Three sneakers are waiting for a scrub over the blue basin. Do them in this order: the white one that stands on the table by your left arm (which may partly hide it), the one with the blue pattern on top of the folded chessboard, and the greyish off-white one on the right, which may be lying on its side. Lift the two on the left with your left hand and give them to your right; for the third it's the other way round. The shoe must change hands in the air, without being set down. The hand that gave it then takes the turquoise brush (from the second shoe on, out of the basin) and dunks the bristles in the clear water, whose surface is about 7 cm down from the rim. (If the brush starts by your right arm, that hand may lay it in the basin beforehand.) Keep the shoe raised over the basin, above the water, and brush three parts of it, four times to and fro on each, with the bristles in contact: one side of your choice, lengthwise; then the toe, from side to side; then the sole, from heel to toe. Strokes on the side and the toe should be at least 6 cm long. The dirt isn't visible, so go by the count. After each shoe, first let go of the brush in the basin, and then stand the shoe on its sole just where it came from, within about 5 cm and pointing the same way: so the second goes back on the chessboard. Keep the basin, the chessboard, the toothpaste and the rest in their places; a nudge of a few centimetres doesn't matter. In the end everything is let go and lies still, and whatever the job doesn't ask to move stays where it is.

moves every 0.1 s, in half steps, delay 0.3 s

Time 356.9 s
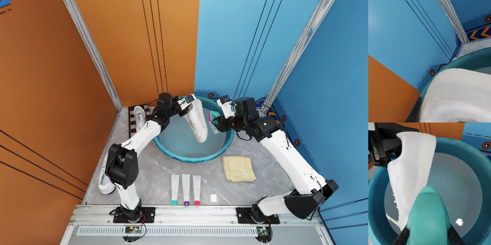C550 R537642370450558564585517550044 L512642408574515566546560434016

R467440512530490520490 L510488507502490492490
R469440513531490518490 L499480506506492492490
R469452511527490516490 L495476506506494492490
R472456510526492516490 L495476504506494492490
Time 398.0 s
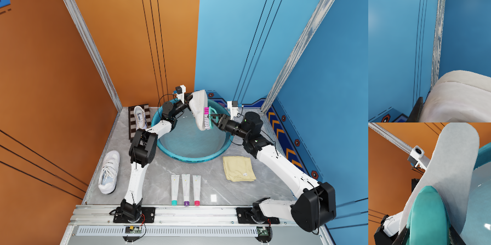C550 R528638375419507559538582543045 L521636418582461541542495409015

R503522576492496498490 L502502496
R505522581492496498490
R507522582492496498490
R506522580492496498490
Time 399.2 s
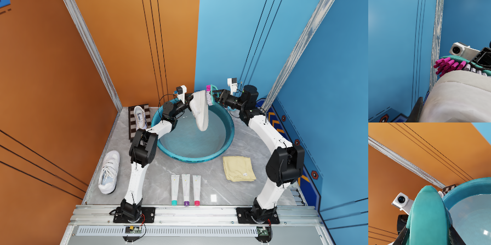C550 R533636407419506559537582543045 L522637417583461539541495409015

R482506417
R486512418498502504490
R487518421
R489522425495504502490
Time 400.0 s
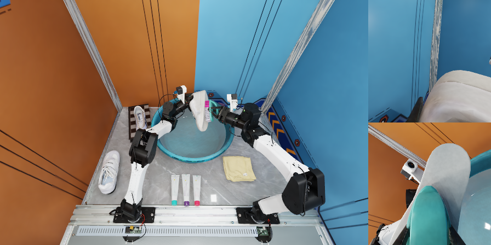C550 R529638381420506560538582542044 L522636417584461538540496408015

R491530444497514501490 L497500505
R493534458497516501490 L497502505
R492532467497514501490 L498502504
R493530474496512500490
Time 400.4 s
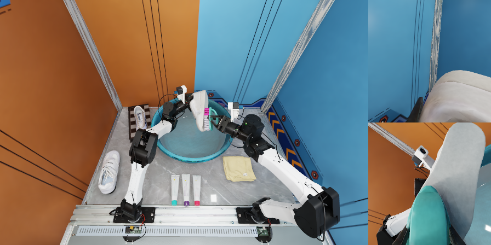C550 R527637367423504563539581543045 L522636417583461538540496409015

R502526483496508500490
R509522491493504501490
R515522497493502501490
R516524499492500498490
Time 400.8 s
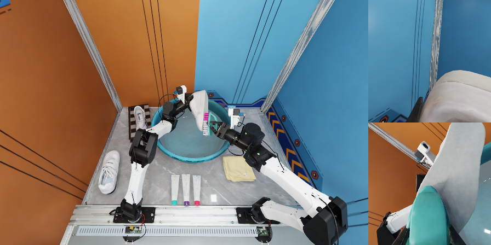C550 R526638361426503567541580543045 L522636417583460539541495409015

R519526498490498497490
R517528498490496497490
R512526495490496497490
R503526495492496498490
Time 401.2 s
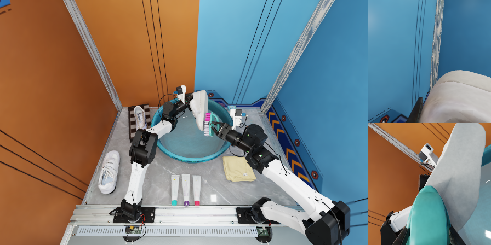C550 R529636361426502567541580543045 L522636417583461540541495409015

R498526495492496498490
R498526499494498499490
R498526499494498499490
R500526500494500499490
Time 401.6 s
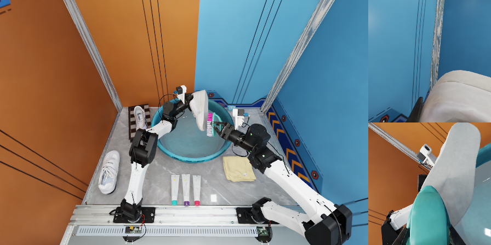C550 R530636360425502566541580543044 L522637417583461540541495409015

R500524500494500499490
R500516500
R500506500
hold
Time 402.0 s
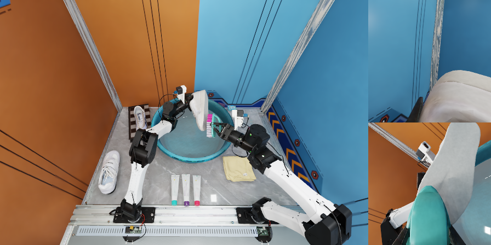C550 R530639360425504566541581542044 L522637417583461540541495409015

hold
hold
hold
hold
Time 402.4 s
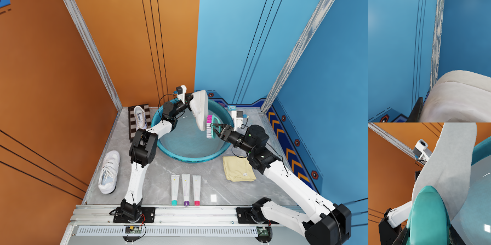C550 R530640360425505566541581541044 L522637417583461540541495409015

hold
R478506507501496498490
R457514514502490496490
R465510545500484496490
R479500570499480497490
R492484577499478497490 L505498498
R502482582501482498490 L517496489
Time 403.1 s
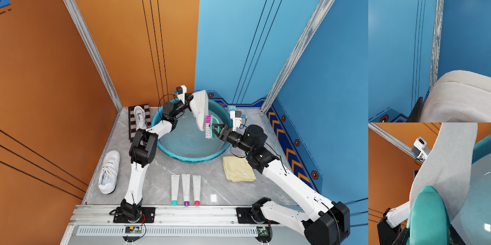C550 R527642362423507564541582540044 L521637418583461540541495409015

R501480577504484497490 L514496491
R499486572504488497490 L508496493
R500492574502490496490 L503496495
R500496579499492497490 L500496496
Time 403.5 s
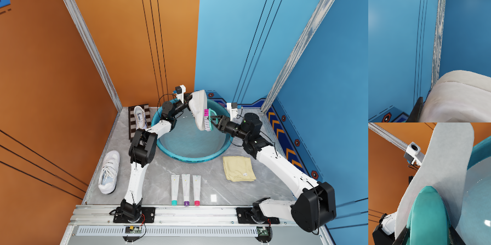C550 R529640376420508559538583541044 L521637418583462540542495409015

R500498579499494497490 L500496496
R501502581 L499496497
R501506584497496496490 L496496498
R502504580 L496498500
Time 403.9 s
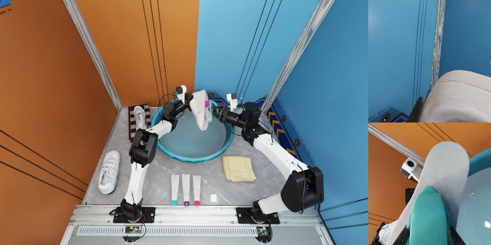C550 R531638388419507558537583542044 L522637418583461540541494409015

R504502583499498497490 L497498501
R506498584501500498490 L496498503
R506496580501502498490 L495500504
R495504527501502498490 L495500506
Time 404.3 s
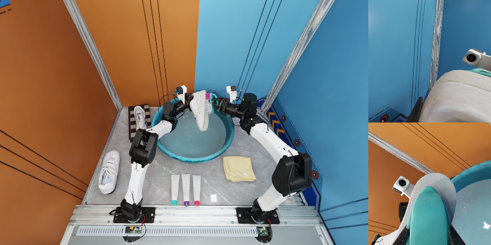C550 R532637401419507558537583542044 L522637417583461539540495409015

R483512471501502498490 L495500506
R478514442 L495500506
R478506421 L495500506
R473494409504500500490 L495498506
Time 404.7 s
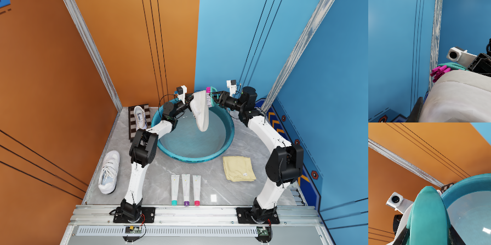C550 R533638408420507560538583541044 L523637417584461538540495408015

R474492412 L494498508
R474492410 L494498508
R478496412502498501490 L495498509
R481500420 L497500505
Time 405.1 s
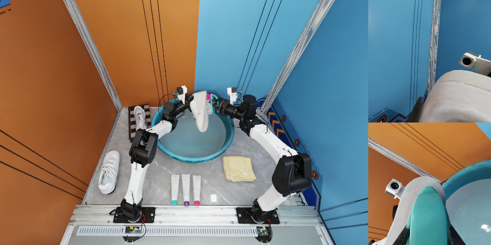C550 R532640395422509562540583539045 L523637416584461537539496408015

R484500417502504501490 L497500505
R487500417504508502490 L498500504
R489504420502512501490
R479502419504506500490
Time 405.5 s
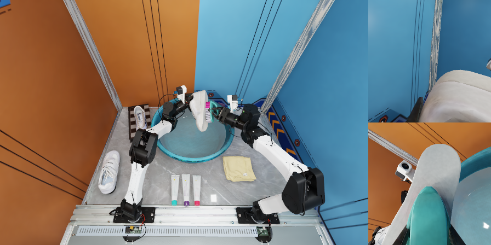C550 R530640382422508562540583540044 L522636417583460539540495409015

R473504425504504500490
R472512432505504498490
R481510484501492498490
R491504536497480496490
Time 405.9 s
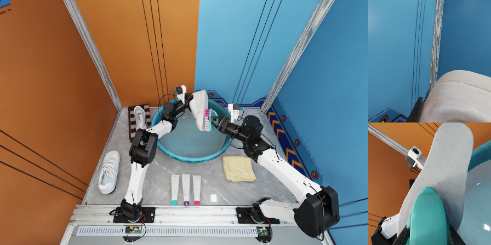C550 R528640368424505565541582541044 L522636417583460539540495409015

R495502567493474496490
R494498580493478496490 L505498496
R498496578497482496490 L515496485502506501490
R498494569499486497490 L515496483504508502490
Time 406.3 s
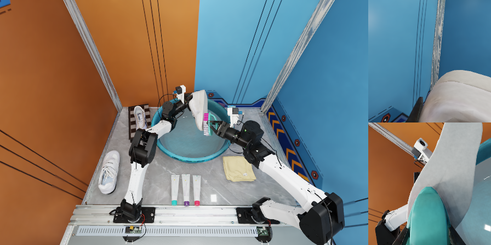C550 R527640369421506562539582542044 L520637419582461542543494410015

R500496574499490497490 L514496482504508502490
R502500580497492496490 L511496483504508502490
R499498576498494495490 L507494486504508500490
R502502580497494496490 L504494488503506499490
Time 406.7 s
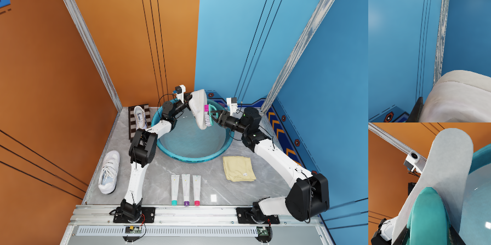C550 R529640382419507558537583542044 L521637419582462543544493410015

R502504582497496496490 L501494494
R502506580497496496490 L499496497
R504504583499498497490 L497496501
R506500584499500497490 L496498503
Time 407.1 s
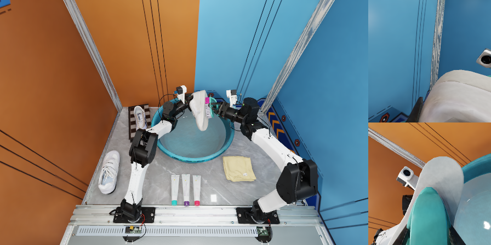C550 R531638394419507558537583542044 L522637417583461539540494409015

R506498580501500498490 L496498503
R495506527501502498490 L495500504
R483514471 L495502506
R478516442501502498490 L494502508
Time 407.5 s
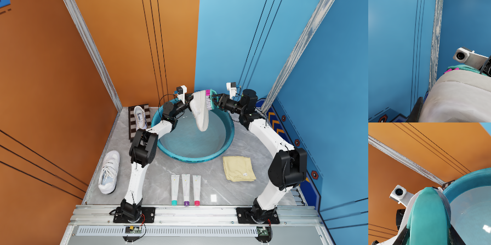C550 R533636408420506559537582543044 L523637417584461538540495408015

R476508420 L494500508
R473498409503500499490 L494500508
R472496411 L494500508
R474496412 L493500510498494499490
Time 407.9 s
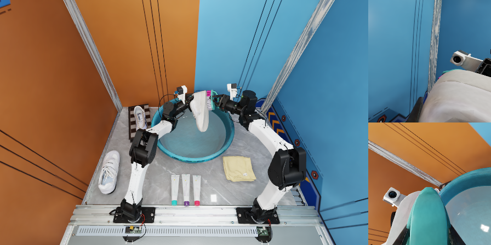C550 R534640403422508562540583540044 L523637416584461537539495408015

R476500411502498501490 L493502510498494499490
R480504417 L495502509
R481502416502502501490 L496502507
R483500415504508502490 L497502505
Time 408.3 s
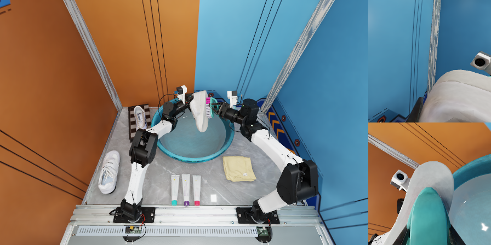C550 R531640389422508562540582540044 L522636416584461537539496408015

R487500421504510502490 L500504504
R483502424504508502490 L499504506
R482502439504508500490 L501504503
R483508451503510499490
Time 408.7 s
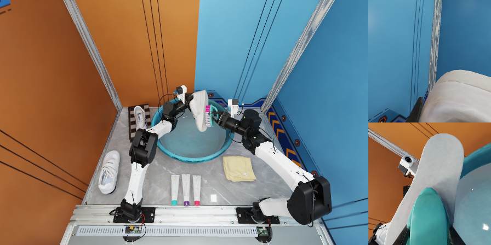C550 R530641375424507564541582540044 L522636417584461538540495408015

R485508459503510499490
R486508466502506501490
R497504476
R503500486501498498490
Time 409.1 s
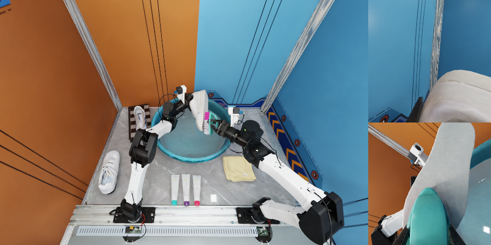C550 R528641365427505568543581540044 L522637417583461539541495409015

R508496493
R513496493 L502500496
R513496493499496497490 L502500496
R515496492499494497490 L502500496
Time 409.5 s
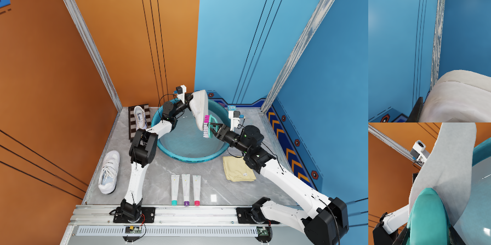C550 R527641362427504568542581540044 L522637418583461540542495409015

R510498494499494497490 L502500496
R505498494499494497490 L502500496
R498498495 L502500496
R497498496 L502500496
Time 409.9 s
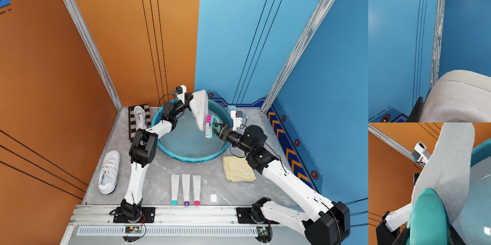C550 R530640361426504568542581540044 L522637418583461540542495409015

R497496496 L502500496
R499496497 L502500496
R498494499
R500494500
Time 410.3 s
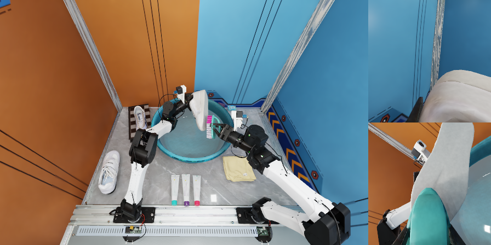C550 R530640361425505566541582540044 L522637418583461540541495409015

R500490500
R502490501
R500490500
R500490500
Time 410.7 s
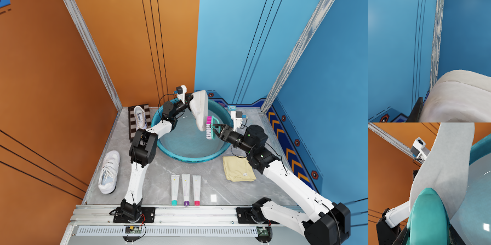C550 R530641360425506566542581540044 L522637417583461539541495409015

R500494500
R500496500
hold
hold
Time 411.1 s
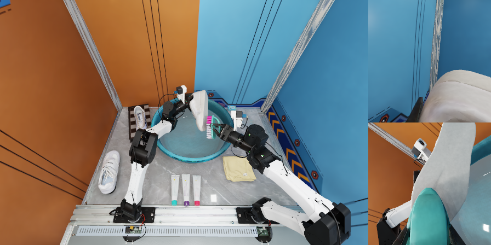C550 R530640360425506566542581541044 L522637417583461539541495409015

R512494499 L496498498
R523492499501500498490 L494498499
R538504513500498482490 L469496491503494513490
R543518525499496468490 L447496481504490522490
R528544537496492455490 L429492472506482532490
R508578545492488446490 L415480472511476535490
R485612546486484441490 L422478473513474536490
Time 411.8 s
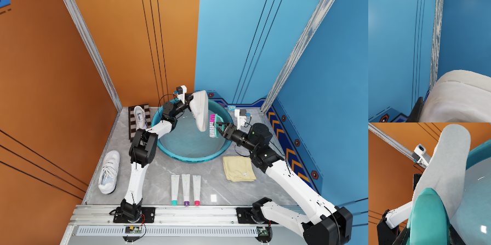C550 R536637363427507568547578543044 L521638416585465540541496409015

R476626546484484440490 L433492477512474538490
R473622540486486441490 L446514483507474539490
R470614536490488441490 L447528489503474538490
R466610530492488442490 L447532493501472537490
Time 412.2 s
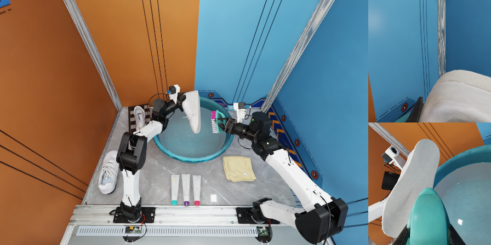C550 R537645371428526564562564544044 L508631412584473548552510415015

R466610530493488444490 L445526494500472534490
R469614529493490444490 L445520494503470533490
R472616528490492445490 L444516491504470531490
R471616526490492445490 L445518489504472531490
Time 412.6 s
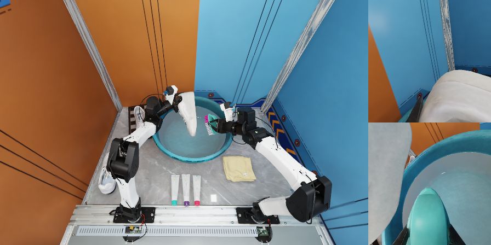C550 R532657377433545558574548548044 L501632410582485556558522422015

R472614524492492446490 L446520490504472531490
R473614522491492448490 L446522492505474530490
R475616518491492448490 L446522490503474529490
R477618518490494450490 L449524489503476529490
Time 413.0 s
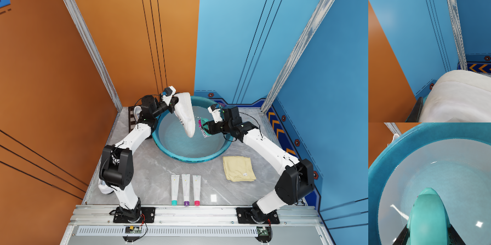C550 R526670382442561554580530552044 L494631408576492565563534430015

R479620514491494452490 L451522486504478527490
R480620512490494454490 L454520485506480528490
R487616507492496460490 L458522485505484525490
R493610505491496466490 L463520488505488521490
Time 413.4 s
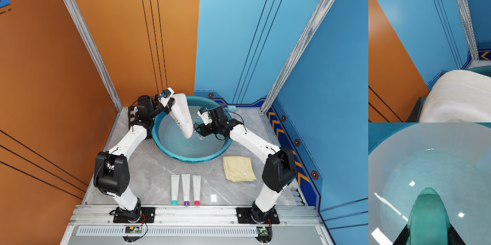C550 R521683387454573550582513556044 L488632406569499572565544438015

R501584498492498476490 L475520492502492514490
R504574497493500483490 L483520493500494509490
R504568497496502487490 L488516494499496506490
R500572496497500489490 L490514493499498506490
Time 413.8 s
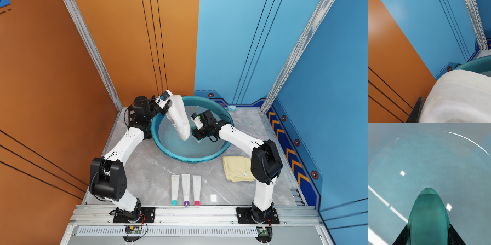C550 R518696388463580547581503558044 L483633405564502576565552444015

R500574491494500490490 L490510493
R503582486492500489490 L490506493
R506578485491500491490 L492504494
R504576484491500491490 L496502495
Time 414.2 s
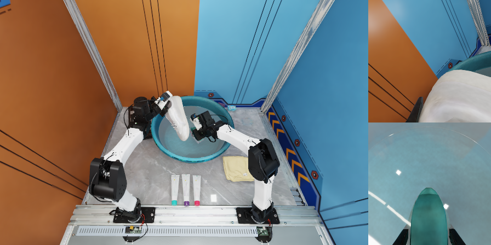C550 R518699390464580549581500558044 L482634405563504577564553444015

R504574484491500491490 L499504497
R504574484491502491490 L500504500
R505574482491502491490
R505572482489502490490
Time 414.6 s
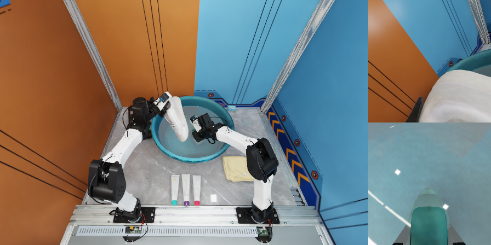C550 R518702390465580549581500558044 L481634404563505578564554445015

R505566482489500490490
R507562483489502490490
R507556481490502493536
R507554481490502493536
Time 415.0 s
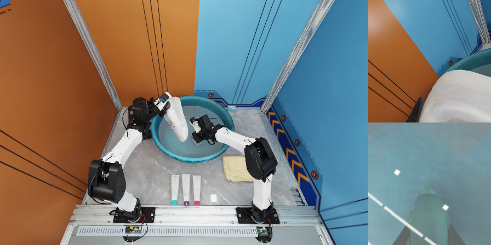C550 R518705390465580549581500558044 L481635404563505578564554445015

R508556480488502492524
R510558476488502489500
R509554478488500489500
R507542481490500493500
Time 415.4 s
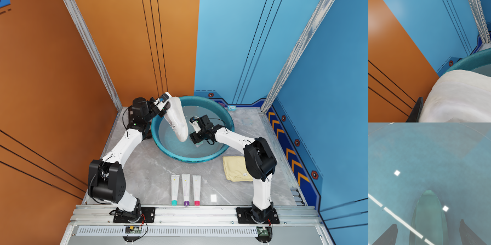C550 R517705391464579550581500558079 L481635404563505578564554445015

R506522489493502496500
R505504496
hold
hold
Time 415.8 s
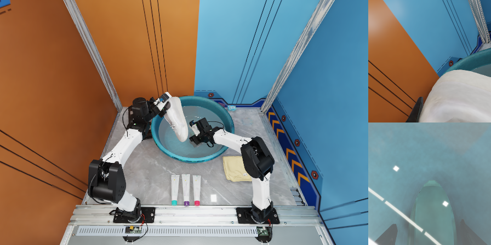C550 R518712388468583546581499559079 L481635404563505578564554445015

R500496500
R499496502
R498494504
R498494504
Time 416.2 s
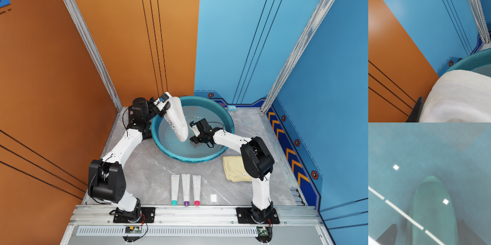C550 R519713387468583545581499558079 L481635404563505578564554445015

R498494504
R497494505
R497494505
R498494504
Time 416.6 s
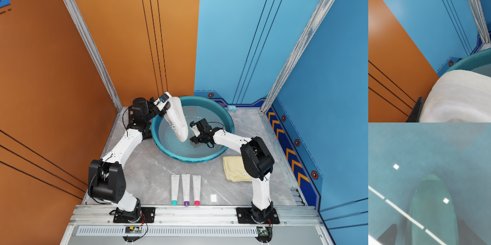C550 R519713387469584545582500558079 L481635404563505578564554445015

hold
hold
hold
R500470500
R500440500
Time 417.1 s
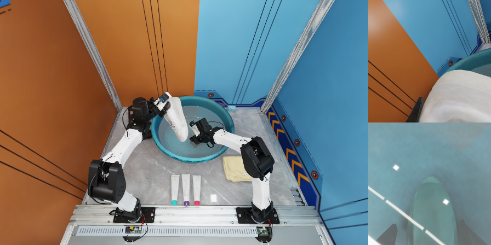C550 R518712388468583545582500558079 L481635404563505578564554445015

R505414496504498502500 L499498502500498500490
R513400489507498504500 L498496504498496499490
R521390477509498505500 L495494506496492500490
R519400481509498505500 L495492506496492500490
R525402473515496510500 L490484511493486501490
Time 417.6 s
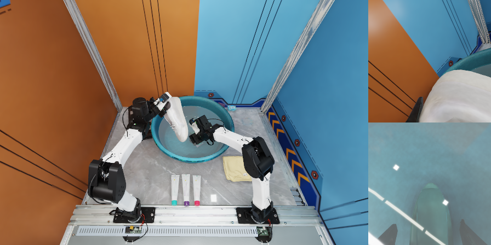C550 R518705388468583545582500558079 L481635404563505578564554445015

R535410464520494513500 L486478513490482502490
R544414451524492515500 L485476517487476503490
R536426465523494512500 L485482515488480501490
R531424471528492515506 L485492515484476501490
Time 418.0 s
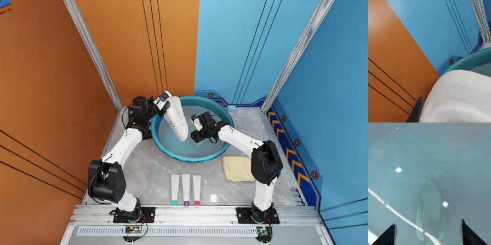C550 R521693384466580549581499558079 L479633405560508580565553446015

R530426468531490514506 L487498516481474502490
R537428454534488513500 L488494519478470502490
R527432469529490513500 L489496517483474502490
R521424468537488512500 L485504519481472502490
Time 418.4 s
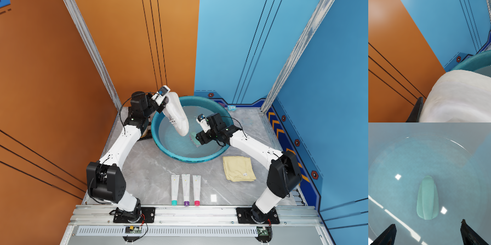C550 R527684377461573556580497560084 L476629407551512585570551450015

R522428462541486508500 L485512519477468501490
R523440456538486504500 L489512521478468502490
R519428451545484501500 L492508516478464502490
R514418451551482497500 L492508512480462503490
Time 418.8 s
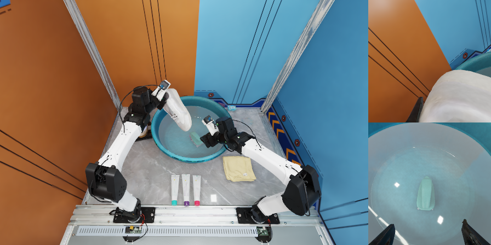C550 R532675371456563564578492562084 L475626409540518590575549456015

R508438459542484497500 L493510510484468501490
R506438458545484492505 L497514505486464502490
R505436460548486489505 L501518503486462502490
R502434456551482484500 L513522497487456503490
